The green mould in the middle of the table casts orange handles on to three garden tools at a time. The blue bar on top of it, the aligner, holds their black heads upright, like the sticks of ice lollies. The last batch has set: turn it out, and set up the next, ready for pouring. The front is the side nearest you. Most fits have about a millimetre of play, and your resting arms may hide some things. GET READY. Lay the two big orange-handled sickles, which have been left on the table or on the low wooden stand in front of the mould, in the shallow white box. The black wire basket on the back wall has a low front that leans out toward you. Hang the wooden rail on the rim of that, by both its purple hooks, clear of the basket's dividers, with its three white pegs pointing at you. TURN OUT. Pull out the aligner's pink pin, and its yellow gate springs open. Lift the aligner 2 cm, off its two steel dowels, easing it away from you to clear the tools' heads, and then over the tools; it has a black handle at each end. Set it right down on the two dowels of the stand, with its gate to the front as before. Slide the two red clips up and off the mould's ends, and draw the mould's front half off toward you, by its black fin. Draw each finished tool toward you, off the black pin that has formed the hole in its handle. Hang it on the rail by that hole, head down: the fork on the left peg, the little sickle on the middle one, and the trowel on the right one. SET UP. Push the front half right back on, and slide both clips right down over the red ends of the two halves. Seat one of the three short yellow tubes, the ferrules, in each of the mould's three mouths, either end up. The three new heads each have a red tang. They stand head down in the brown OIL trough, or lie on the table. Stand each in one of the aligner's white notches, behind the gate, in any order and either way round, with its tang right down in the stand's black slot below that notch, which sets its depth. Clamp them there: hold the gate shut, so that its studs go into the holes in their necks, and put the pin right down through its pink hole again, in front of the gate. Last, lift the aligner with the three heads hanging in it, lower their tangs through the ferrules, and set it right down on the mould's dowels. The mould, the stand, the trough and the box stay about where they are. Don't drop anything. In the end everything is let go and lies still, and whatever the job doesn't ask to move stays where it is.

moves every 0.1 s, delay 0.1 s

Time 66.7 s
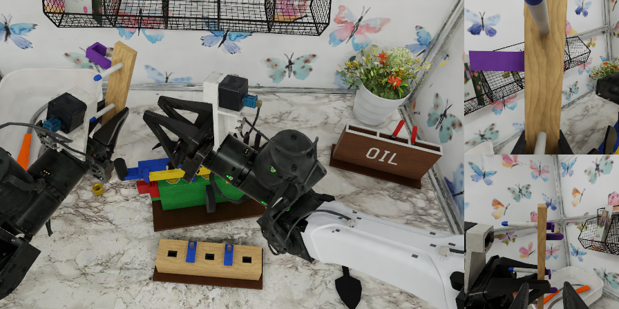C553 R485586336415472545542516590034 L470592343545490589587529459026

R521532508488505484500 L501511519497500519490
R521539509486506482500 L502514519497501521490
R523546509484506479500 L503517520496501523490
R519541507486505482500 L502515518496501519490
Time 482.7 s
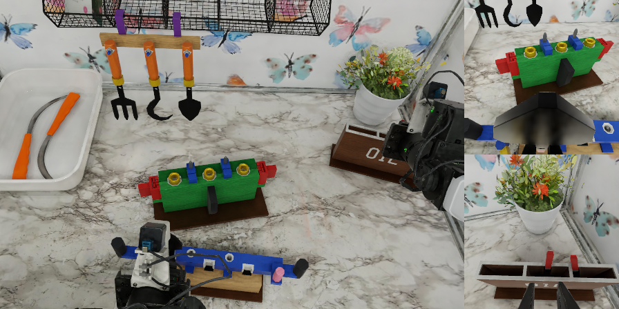C553 R601632369522552582597499475023 L488639307510545589599498490012

R505498504503502499500
R505498504503502499500
R505498503503502499500
R505499503503502499500
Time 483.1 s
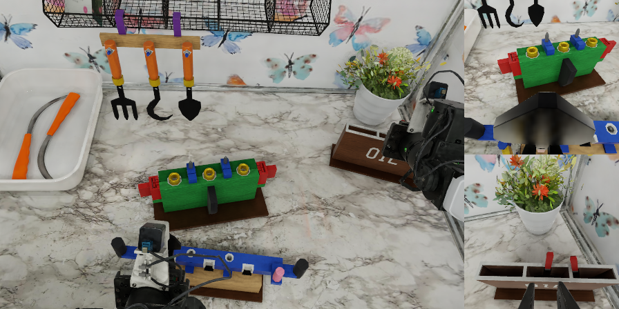C553 R602632370522552583597500475023 L487639307509545589600499490012

R504501502
R503502501
R503502501 L501498501
R503502501 L501498501
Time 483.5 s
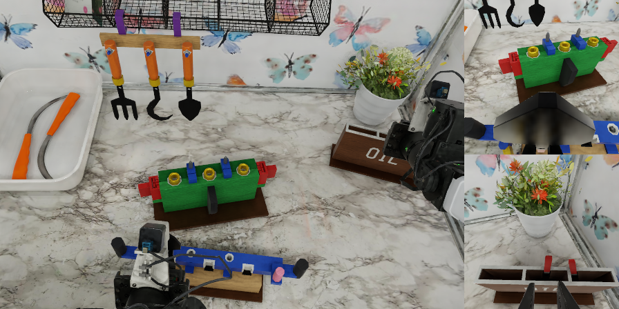C553 R602631370522550584597500474023 L487640307508545589600500491012

R503503501 L501498500
R503503501 L501498500
R503503501 L501498501
R503503501 L501498501
R503503501 L502498500
R502504501 L502498500
R501504500 L502498501
R501504500 L502498501
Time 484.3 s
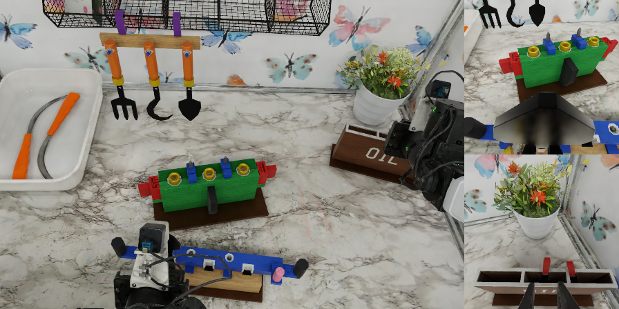C553 R603631370524549584596499473023 L487640307508545589600500491012

R500502500 L502498500
L502498500
L502498500
R502506506 L501500503
R504510513 L501504506501500499490
R504509512 L502503506
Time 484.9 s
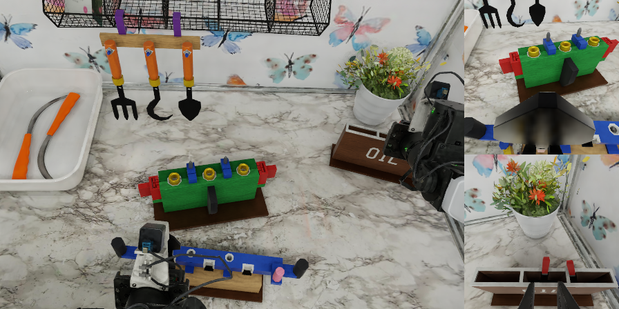C553 R603633371524550583596499473023 L487640307508545589600500491012

R504505514500501501500 L502506505
R504495515 L501508504
R505492517504501500500 L500509504501502501490
R504493513503500500500 L500508503
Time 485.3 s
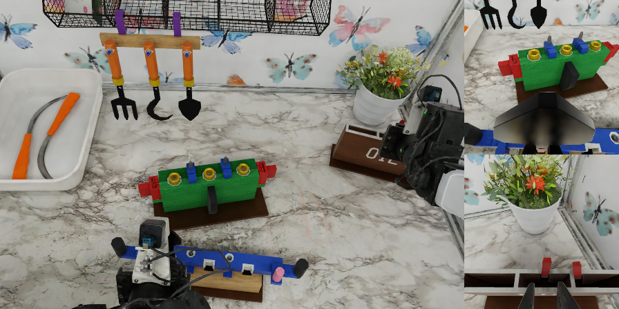C553 R604638373524552582596499472023 L487640309507544590600498493012

R503495512 L501506501
R503495512 L501504500
R503495513503500500500 L501504500
R503496513503500500500 L500505499
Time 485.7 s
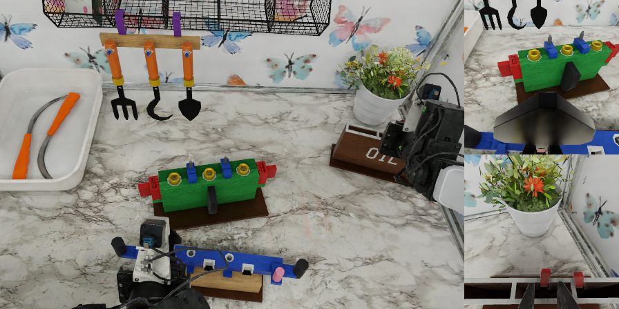C553 R605639376525552582596499472023 L487641310507543590600499492012

R503496513503500500500 L500505499
R502493511503500500500 L500505500
R502491509503500500500 L500505499
R501490507503500500500 L500505499
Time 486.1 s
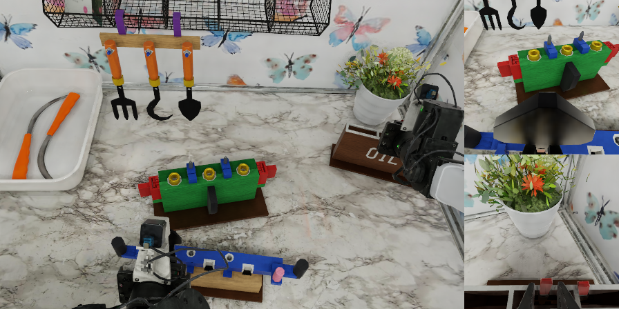C553 R606641378525552581596499472023 L487641310508543590600499492012

R501490507503500500500 L500505499
R501491506 L500505499
R501491506 L500505499
R501492506 L500504500
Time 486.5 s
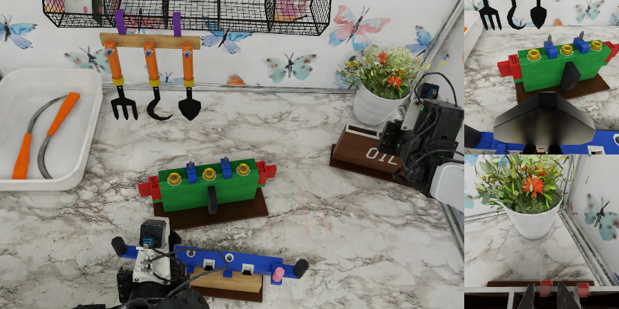C553 R606640378525552582596499472023 L487641310508543590600499492012

R501492506 L501502500
R501492506 L502501500
R501492506 L502502499
R501492506 L502502499
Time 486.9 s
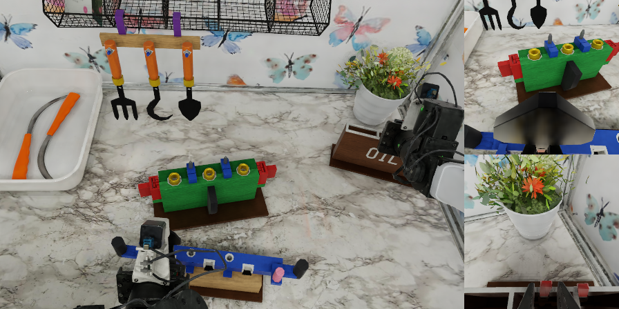C553 R606640378525552582596499472023 L487642310508543590600500492012

R500493505 L502502499
R500496502 L502502499
L502502499
L502501499
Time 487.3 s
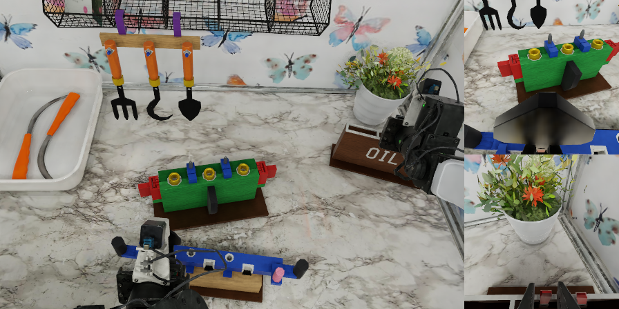C553 R606638379525550583596499472023 L487642310508543590600500492012

hold
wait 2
L500504500499500501490
L500506500499500502490
L500508500499500503490
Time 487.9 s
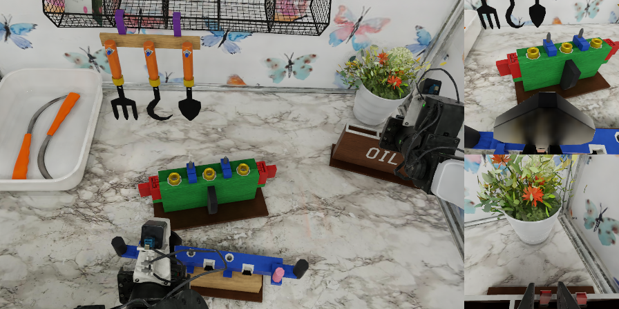C553 R606638379525550583596499472023 L487642310508543590600500491012

L500508500499500503490
L500508500499500503490
L500508500499500503490
L499506499
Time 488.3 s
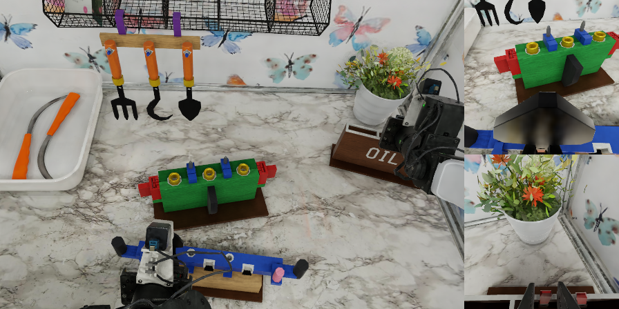C553 R606638379525550583596499472023 L488645310507545589600503491012

L499504499
L498502499
L498502499
L498502499
L498502499
L498502499
L498501500
L498501500
L498501499
L498501500
L498501500
L499501499
L498501499
L498501500
L498501500
L499501499
L498501499
L498501500
L498501500
L498501500
L498501499
L498501499
L498501500
L498501500
R500500500500500501476 L498501499
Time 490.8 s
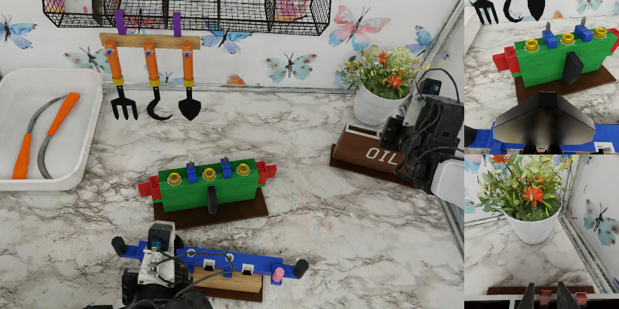C553 R606638379525550583596499472023 L488646310507545589600503491012

R500500500500500501476 L498501500
R500500500500500500491 L498501500
R500500500500500500492 L499501499
R500500500500500500492 L498501499
L498501500
L498506500500500500490
L499512500501500498490
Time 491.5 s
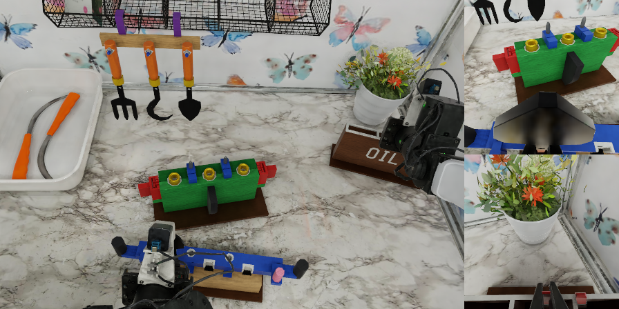C553 R606638379525550583596499471008 L488646310507545589600503491012

R500493500 L499516500501501497490
R499486499 L499517501502501497490
R499475497503500499492 L500510501
R498465495506500498492 L501504501
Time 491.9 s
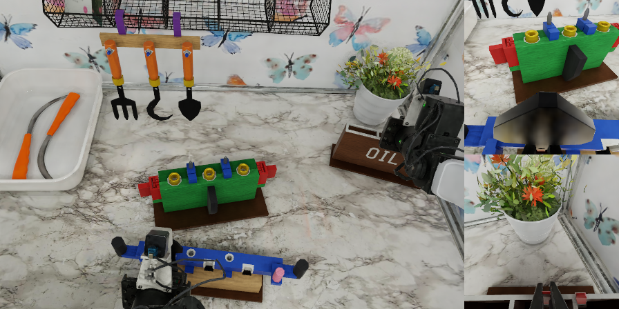C553 R606638379525550583596499472008 L487651310509544589600500490012

R498453494508500498492 L501500501501500500521
R498446494508500498492 L500498501500500499521
R499443496506500498492 L500498501500500499517
R499441499504500498492 L501498501
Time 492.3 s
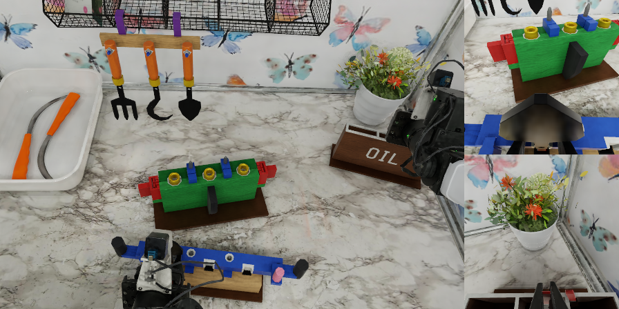C553 R606628377525546585596500472008 L487652310509544589599500490031

R499452499503500499492 L501498501
R499453497 L500494495
R499455495 L499489489
R499461496 L499489489
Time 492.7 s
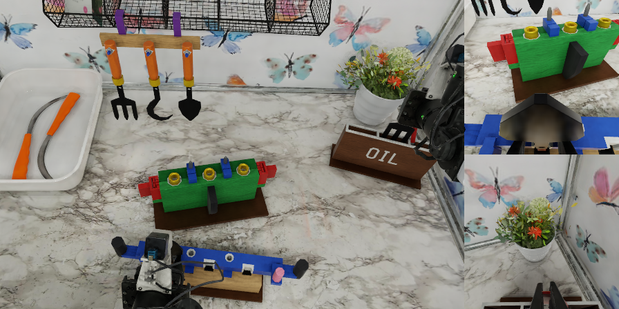C553 R606615378526543586596500472008 L487652309509544589599500490031

R499459496 L498478486
R499461495 L497468486502498499500
R498458495 L497457484502497498500
R497456495 L495454483502496498500
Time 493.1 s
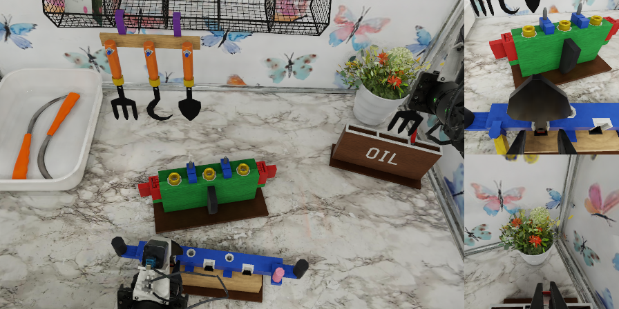C553 R606606378525544586596500472009 L488648304511545588599501487031

R485467491502500507492 L494458493501496495523
R472479486502499514492 L493462502500495492523
R461490483502498520492 L496460511500496487512
R457491482503498522492 L501454516499496482500
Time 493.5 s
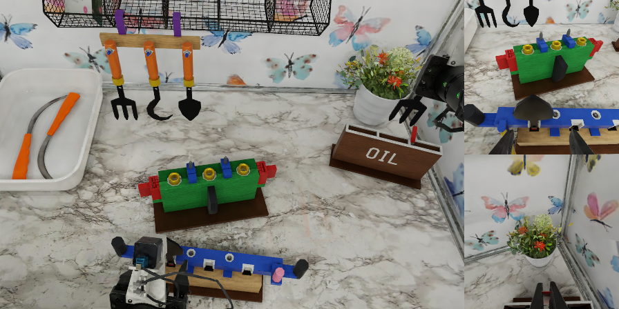C553 R603598377523545587596507471009 L488636302513544589599495488054

R466493485503499519492 L505459513498498483500
R466497485503499520492 L510457512498500481500
R465499486503499521492 L511456512497501480500
R469499487503498518492 L510461510498501482500
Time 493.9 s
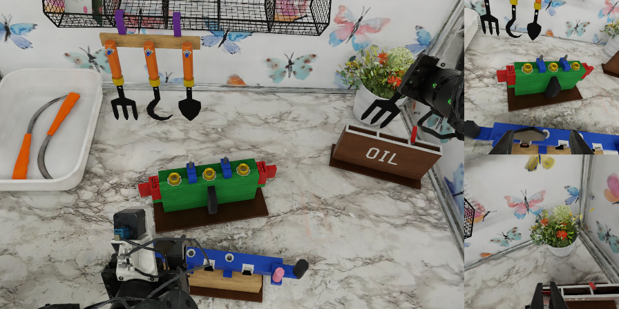C553 R592598373513546588593525473009 L488625307516543589597479493054

R465495487504498520492 L511457512498501479500
R461493486505498522492 L513456513497501476500
R455492484506498525492 L514455517497500472500
R452490484507498527492 L516453518497500469500
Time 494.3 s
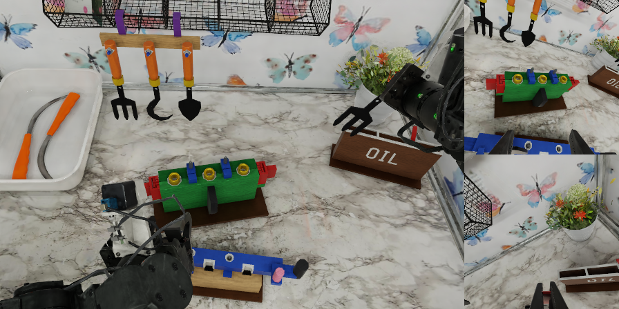C553 R582601369503548588587542474009 L490616311521542588593463495054

R454488485508498528492 L517459517498501469500
R455487486509499529492 L517462517498501468500
R455487487509499529492 L518467517498501468500
R454486487509499529492 L519469518498501467500
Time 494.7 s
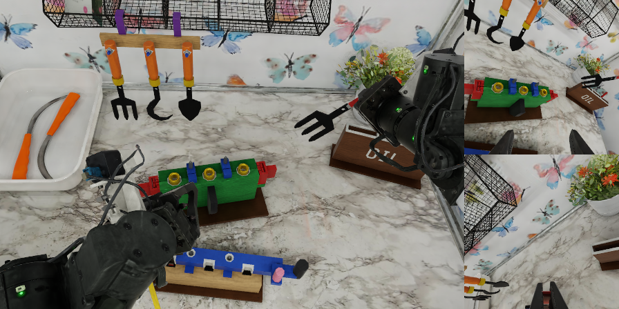C553 R567603363489545588574564477009 L493608317529538588581442499054

R455485487509499529492 L520471518498502467500
R456483487509500530492 L520472518498502466500
R457483487509500530492 L520473518499502466500
R458482488509500530492 L519476518499501466500
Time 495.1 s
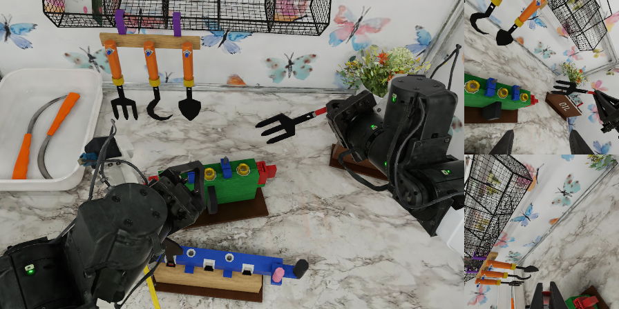C553 R552605358475539589555581480009 L496605323536533587564423503054

R460482488509501530492 L519480518499501466500
R461481488510502530492 L517483518499501467500
R475479493509503523492 L513485512500502475500
R479477494509504521492 L512484511500502476500
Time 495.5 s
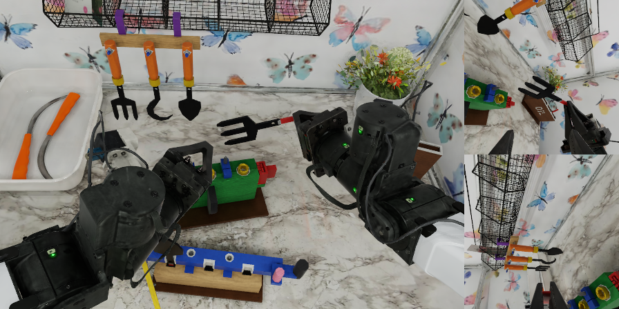C553 R538607353464530589533593482009 L500604329542525587541409506054

R482476495509504520492 L511482510500502477500
R480481494508503520492 L510484511500501477500
R485484495506502515492 L508488507500501483500
R489484497506503513492 L507488506501502484500
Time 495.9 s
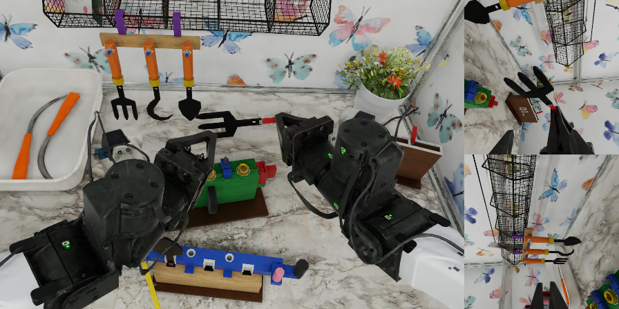C553 R531605351460520590516598486009 L502603333544519588526404508054

R491487499505503512492 L506487505501502486500
R489491497505502511492 L506488506501502486500
R490494498504502509492 L506489505501501488500
R491494498503502508492 L506490504501501488500
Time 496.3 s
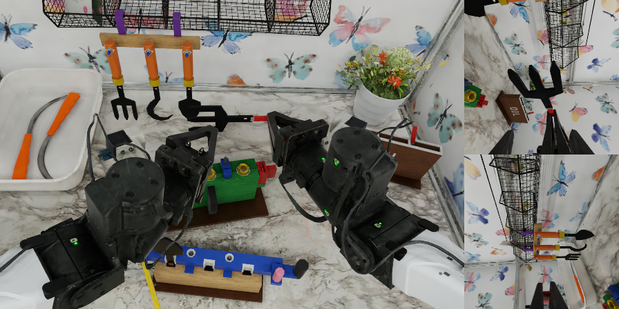C553 R527604349459514590506599488009 L503602335546515588516402509054

R491492499503502508492 L505490504501501489500
R492493499503502508492 L504490504501502490500
R492495498503502507492 L503490504501502490500
R495496499503502505492 L503490503501502492500
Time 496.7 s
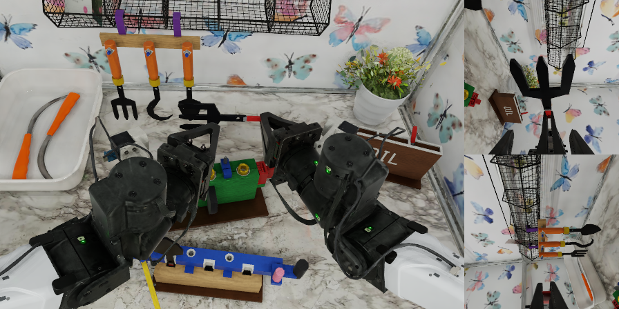C553 R524603349458510590500599489009 L504602336546513588510401509054

R497495500503502503492 L503491502501502493500
R499494501503502503492 L503492501501502494500
R500494501502502502492 L503492500501502495500
R499496500 L503492500502502496500
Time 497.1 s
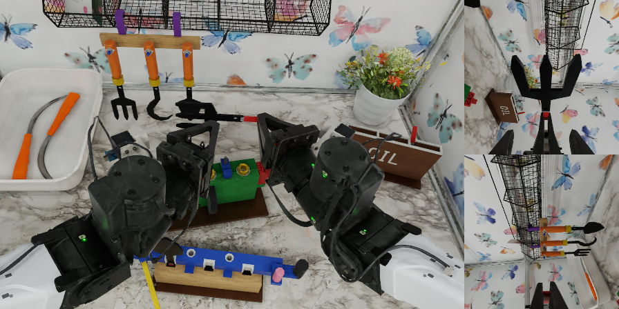C553 R523603348459508591497599490009 L504602337546511588507401509054

R499496500 L502492500502501496500
R499496500 L502492500501501496500
R499496500 L502493500501502496500
R499496500 L503493500501502496500
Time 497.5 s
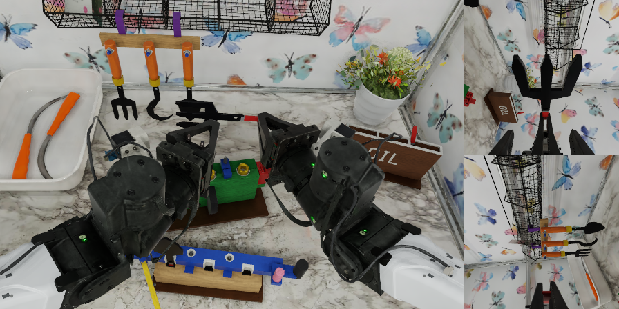C553 R523603348459508591497599490009 L504601337546511588506401509054

R499496500 L502493500501502497500
R499497500 L502493500501501497500
R499496500 L502493500501501497500
R500497501 L502493500501502497500
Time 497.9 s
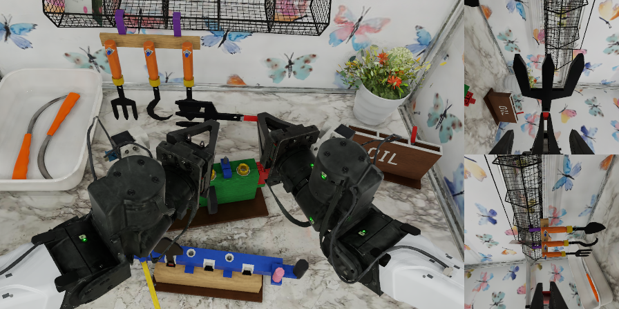C553 R523603348459508591496599490009 L504601337546511588506401509054

R500498501 L503493500501502497500
R500498501 L503493500501502497500
R500498501 L502493500501502497500
R500498501 L502493500501501497500
L502493500501501497500
L502493500501502497500
R500498500 L503493500501502497500
L503493500501502497500
L502493500501501497500
L502493500501501497500
L502493500501502497500
L503493500501502497500
L506494509501502497500
L509494516501502497500
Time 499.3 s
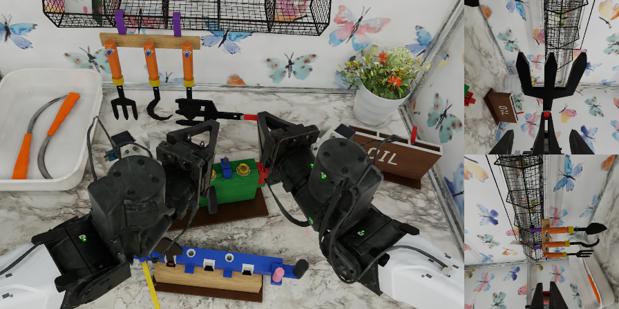C553 R523603348460507591496599491009 L504602337546511588506401509054

L509493516501502496500
L511485515502502495500
L511478513503502493500
L511476514504502493500
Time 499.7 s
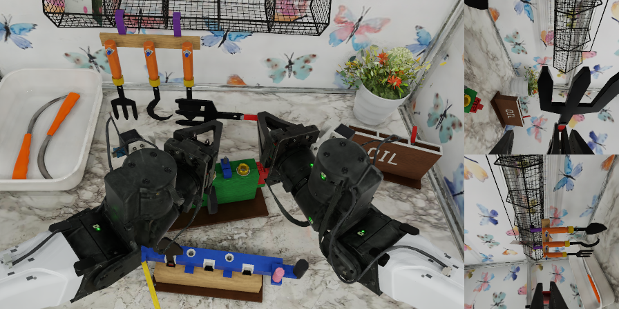C553 R523603348460507591496599491009 L506606341546515588509401512054

L509480511503502494500
L508482509503502494500
L508481508503502494500
L509481509503502494500
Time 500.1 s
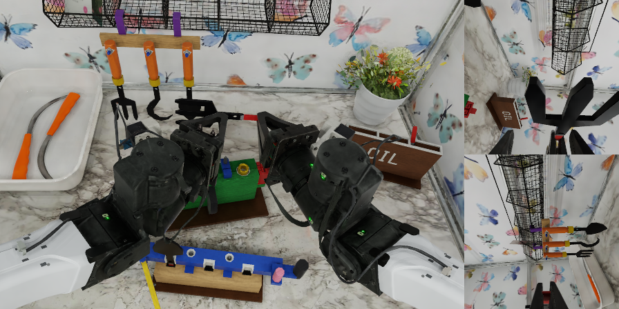C553 R523603348460507591496599491009 L507606345546515588508401512054

L509481510504502494500
L509481510504502494500
L507481508504502494500
L505480505504502494500
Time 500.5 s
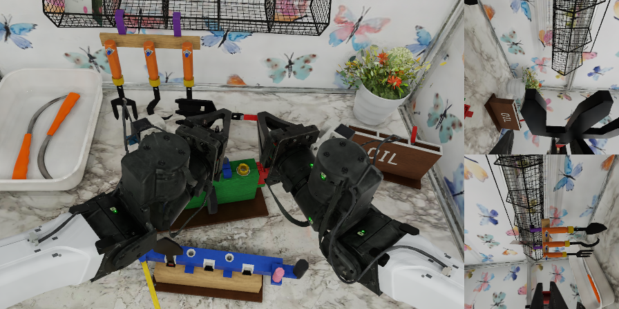C553 R523603348460507591496599491009 L509606347546515588508401512054

L504480503503502495500
L504480503503502495500
L504480503503502495500
L503482503503502495500
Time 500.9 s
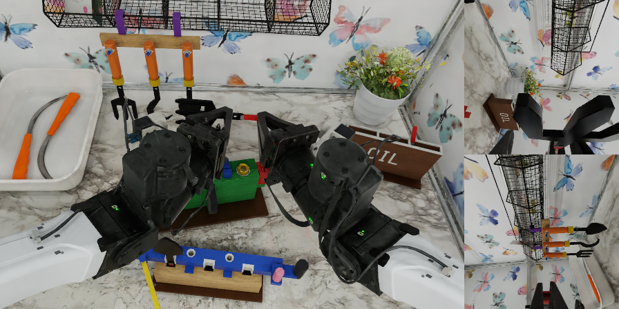C553 R523603348460507591496599491009 L509605347546514588507401512054

L503483502503502495500
L503483502503502495500
L504483502503502495500
L503483502503501495500
L503483502503501495500
L503483502503501495500
L504483502503502495500
L504483502503502495500
L503484502503501496500
L503486501502501496500
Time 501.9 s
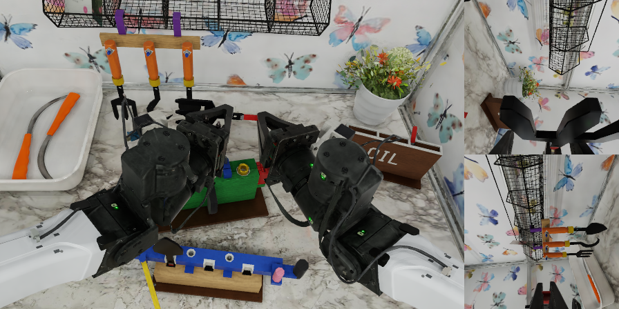C553 R523603348460507591496599491009 L509604348547513587507401511054

L503487501502501496500
L502487502502501496500
L503487501502501497500
L503487501502501497500
L502488502502501497500
L502489501502501497500
L502489501502501497500
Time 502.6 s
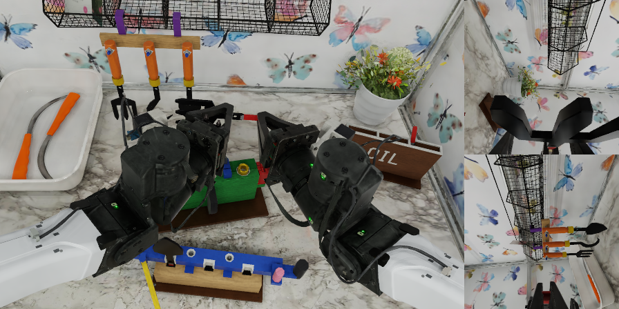C553 R523603348460507591496599491009 L509604348547513587506401511054

L502489501502501497500
L502489501502501497500
L502489501502501497500
L503486502502501496484
L503483503503501496484
L502488502502501497491
L501494501
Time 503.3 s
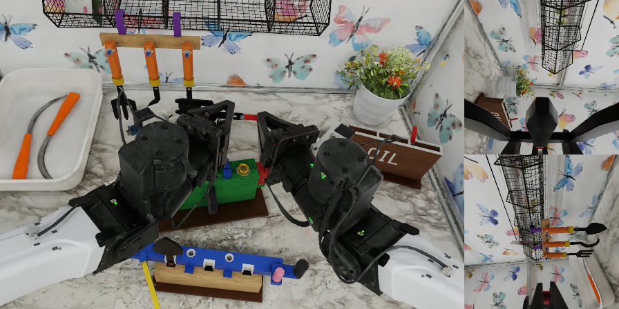C553 R523602348460507591496599491009 L510600348548509587503400509039

L500502500
L499506499499500501500
L499507499
L499507499
L499507499
L499507499
L499507499
L499507499
L499507499
L499507499
L499507499
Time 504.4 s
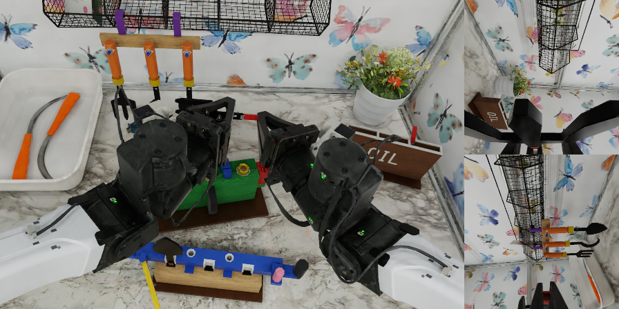C553 R523602348460507591496599491009 L510599348548508587503400508039

L499505500
L500502500
hold
hold
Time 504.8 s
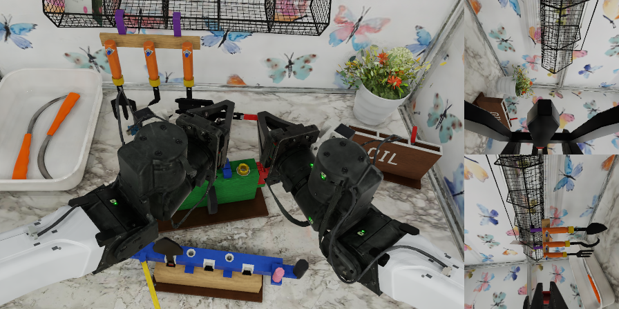C553 R523602348460507591496599491009 L510600348548509587503400509039

L500501500500500500462
L500501500500500500462
L500501500500500500484
L500500500500500500489
